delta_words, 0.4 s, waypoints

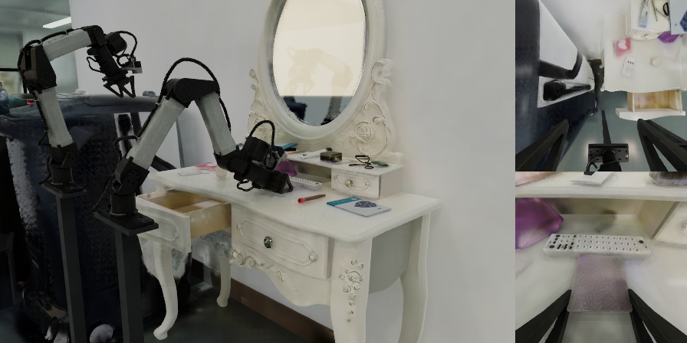R 80 333 1326, 63 46 62, 70 -1 -71, 72. L -500 36 1585, 37 87 34, 69 -2 -72, 91. Camera 346, 0 21 98, 100 0 0

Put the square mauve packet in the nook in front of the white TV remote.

R right 79 down 35 away 68 tipnear 4 cw 1 tipleft 6 close 10 L open 1
